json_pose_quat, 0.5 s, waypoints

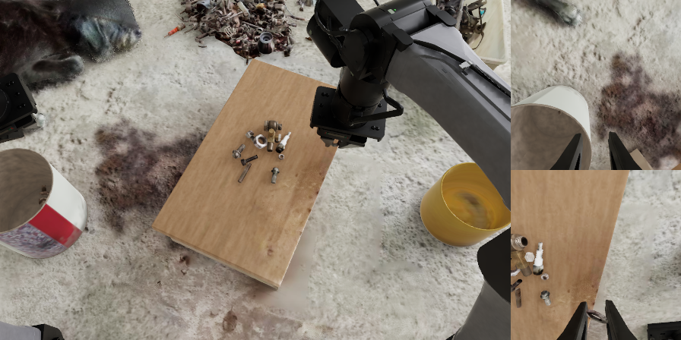R 331 -127 188, 8 5 -100, -20 -98 -7, 19. L 349 371 206, 29 5 -96, 49 -87 11, 27. Camera 2 -3 723, 46 1 -89, 0 -100 -1
{"right": {"position": [0.331, -0.127, 0.188], "rotation": [0.029, -0.994, 0.101, -0.036], "gripper": 0.019}, "left": {"position": [0.349, 0.371, 0.206], "rotation": [0.016, 0.955, 0.258, 0.147], "gripper": 0.027}}

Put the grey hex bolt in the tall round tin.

{"right": {"position": [0.317, -0.304, 0.193], "rotation": [0.012, -0.983, 0.179, -0.049], "gripper": 0.014}, "left": {"position": [0.398, 0.185, 0.214], "rotation": [0.083, 0.945, 0.298, 0.110], "gripper": 0.031}}
